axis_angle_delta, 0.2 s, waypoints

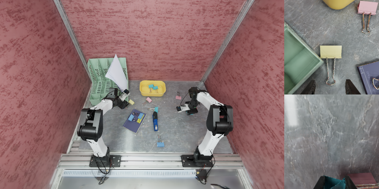R 339 -312 54, -2 1 -100, 99 11 -2, 29. L 420 199 76, 48 -43 -76, -66 -75 1, 44. Camera -118 71 886, 61 -1 -79, 0 -100 1

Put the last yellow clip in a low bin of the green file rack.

right position: 0.2 0.0 1.5; rotation: -0.03 -1.00 0.07 1.6; gripper: 1.5
left position: -0.6 0.1 -1.5; rotation: -0.27 0.96 -0.01 1.7; gripper: 4.4
